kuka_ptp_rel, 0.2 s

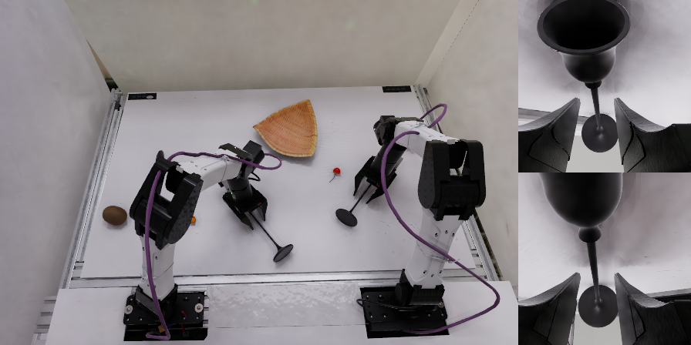R joints -1 122 84 -63 -9 39, 315 -259 21, -20 16 -97, -64 -76 1, 41. L joints -33 117 76 -55 14 -68, 239 71 21, -21 -15 -97, 59 -81 0, 42. Camera -97 42 888, 50 2 -87, -1 -100 -2

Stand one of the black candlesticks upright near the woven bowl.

R: PTP_REL {A1 0.09, A2 0.19, A3 0.08, A4 0.13, A5 -0.02, A6 0.12}
R: GRIP(40.4)
L: PTP_REL {A1 0.01, A2 -0.06, A3 -0.19, A4 0.11, A5 -0.01, A6 -0.03}
L: GRIP(35.9)
